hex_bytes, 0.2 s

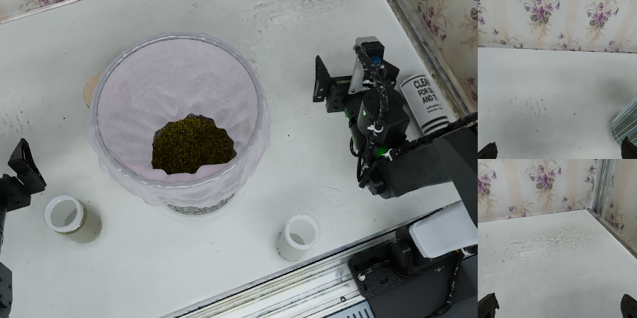R 196 717 441, -12 19 97, 99 2 12, 93. L -374 661 236, -19 35 92, 96 -13 25, 93. Camera 835, 0 94 33, 100 0 0

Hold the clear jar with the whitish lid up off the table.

800800800800800800000911A115D0621A007BA000
